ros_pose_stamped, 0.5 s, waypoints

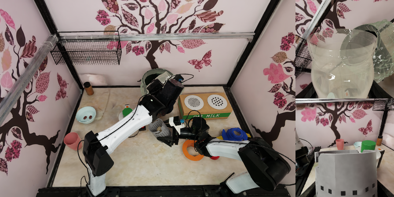R 245 2 214, 15 99 -4, 99 -15 -3, 76. L 409 3 357, 94 7 -35, -21 -67 -71, 74. Camera -132 62 905, 65 0 -76, -2 -100 -1
right_pose: {position: {x: 0.2451, y: 0.0018, z: 0.2142}, orientation: {x: -0.554, y: -0.463, z: -0.519, w: 0.458}}
right_gripper: {position: 0.0761}
left_pose: {position: {x: 0.4087, y: 0.0029, z: 0.3568}, orientation: {x: -0.758, y: 0.314, z: -0.512, w: 0.256}}
left_gripper: {position: 0.0741}

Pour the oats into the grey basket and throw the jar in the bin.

right_pose: {position: {x: 0.2464, y: -0.0005, z: 0.2222}, orientation: {x: -0.551, y: -0.452, z: -0.536, w: 0.453}}
right_gripper: {position: 0.0348}
left_pose: {position: {x: 0.4804, y: -0.0054, z: 0.3550}, orientation: {x: -0.731, y: 0.320, z: -0.597, w: 0.084}}
left_gripper: {position: 0.0330}
